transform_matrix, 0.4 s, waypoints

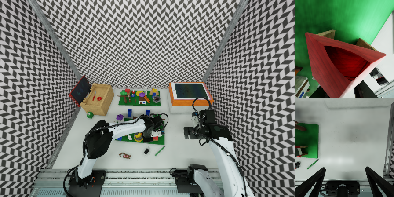R 208 -321 155, 35 0 -94, 0 -100 0, 90. L 222 -46 27, 0 1 -100, -99 -16 0, 33. Camera -47 -54 795, 64 1 -77, 0 -100 -1
right matrix: 0.936 0.000 0.351 0.208 0.001 -1.000 -0.002 -0.321 0.351 0.003 -0.936 0.155; gripper: 0.090
left matrix: 0.164 -0.986 0.003 0.222 -0.986 -0.164 0.006 -0.046 -0.006 -0.004 -1.000 0.027; gripper: 0.033

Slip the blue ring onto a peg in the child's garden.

left matrix: 0.162 -0.987 -0.006 0.221 -0.987 -0.162 0.008 -0.041 -0.009 0.004 -1.000 0.073; gripper: 0.023
